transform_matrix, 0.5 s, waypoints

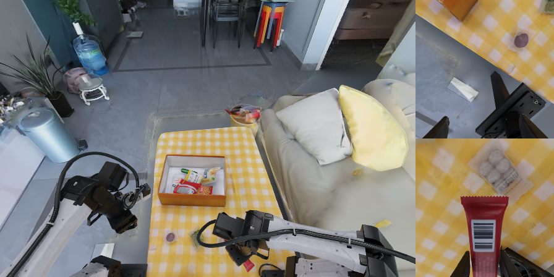R 70 -127 104, 2 4 -100, 61 -79 -2, 28. L 160 250 183, 11 -14 -98, -77 -64 0, 71. Camera -104 -21 859, 68 0 -73, 0 -100 0
right matrix: 0.794 0.608 0.022 0.070 0.607 -0.794 0.036 -0.127 0.039 -0.016 -0.999 0.104; gripper: 0.028
left matrix: 0.632 -0.767 0.113 0.160 -0.755 -0.642 -0.136 0.250 0.177 0.001 -0.984 0.183; gripper: 0.071

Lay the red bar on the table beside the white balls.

right matrix: 0.729 0.684 -0.029 0.151 0.684 -0.729 -0.021 -0.232 -0.036 -0.004 -0.999 0.043; gripper: 0.026
left matrix: 0.632 -0.767 0.112 0.160 -0.755 -0.642 -0.136 0.250 0.176 0.002 -0.984 0.183
